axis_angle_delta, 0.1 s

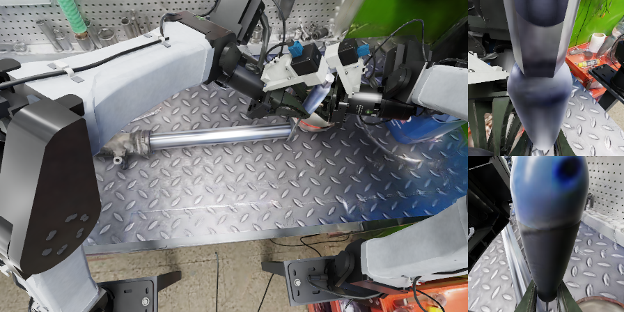R 349 -188 130, 39 87 -30, 88 -45 -14, 21. L 286 -166 178, -34 -86 -38, -91 40 -8, 21. Camera 59 0 552, 37 -8 -93, -10 -99 5

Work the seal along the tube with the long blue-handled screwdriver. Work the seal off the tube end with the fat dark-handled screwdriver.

right position: -0.1 -0.1 0.0; rotation: 0.28 0.69 -0.67 0.5; gripper: 0.0
left position: 0.1 -0.4 0.2; rotation: -0.21 -0.25 -0.95 0.5; gripper: 0.0
